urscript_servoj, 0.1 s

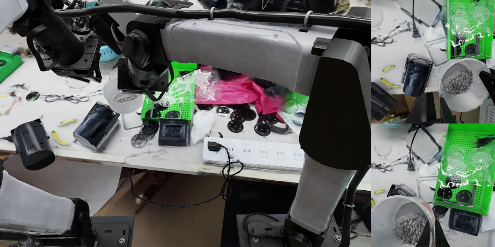R joints 53 105 93 -50 16 47, 305 107 166, 48 21 -85, 10 -98 -18, 5. L joints 0 83 82 -74 8 8, 298 210 204, 27 -13 -95, -16 -98 9, 21. Camera -91 9 565, 59 -1 -81, -1 -100 0
servoj([0.9321, 1.8386, 1.6149, -0.8703, 0.2761, 0.8120]) # right
rq_move(240) # right
servoj([0.0036, 1.4428, 1.4318, -1.2868, 0.1371, 0.1363]) # left
rq_move(196) # left

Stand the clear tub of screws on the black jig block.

servoj([0.9167, 1.7818, 1.4764, -0.7912, 0.2768, 0.8021]) # right
rq_move(255) # right
servoj([0.1038, 1.3939, 1.5192, -1.3655, 0.1355, 0.2600]) # left
rq_move(194) # left
